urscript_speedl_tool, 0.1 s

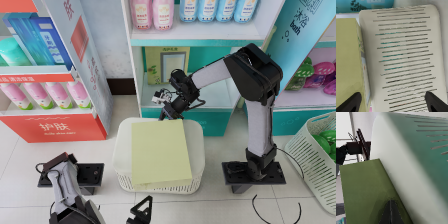R -23 668 423, -70 52 -50, 42 86 30, 0. L -55 741 145, 41 23 88, -14 97 -19, 92. Camera 724, 1 81 59, 100 -2 0

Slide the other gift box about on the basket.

speedl(in_tool([-0.003, -0.002, 0.001, 0.00, 0.00, 0.00]), a=5) # right
rq_move(255) # right
speedl(in_tool([-0.004, 0.003, 0.000, 0.00, 0.00, 0.00]), a=5) # left
rq_move(0) # left
